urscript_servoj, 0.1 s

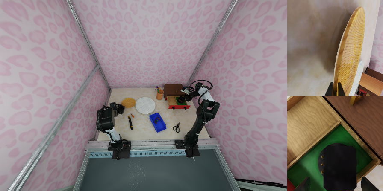R joints -20 117 106 -67 -27 -64, 437 -386 146, 32 36 -88, 73 -69 -2, 65. L joints 14 100 37 18 34 -65, 395 307 45, 70 -39 -60, 55 -23 80, 6. Camera -134 87 887, 64 -1 -77, -2 -100 -1
servoj([-0.3573, 2.0404, 1.8424, -1.1657, -0.4717, -1.1233]) # right
rq_move(78) # right
servoj([0.2403, 1.7448, 0.6518, 0.3167, 0.5862, -1.1428]) # left
rq_move(239) # left

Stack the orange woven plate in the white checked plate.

servoj([-0.3655, 1.9811, 1.8324, -1.1715, -0.4489, -1.0365]) # right
rq_move(76) # right
servoj([0.1567, 1.6861, 0.7049, 0.3405, 0.5962, -1.1814]) # left
rq_move(255) # left
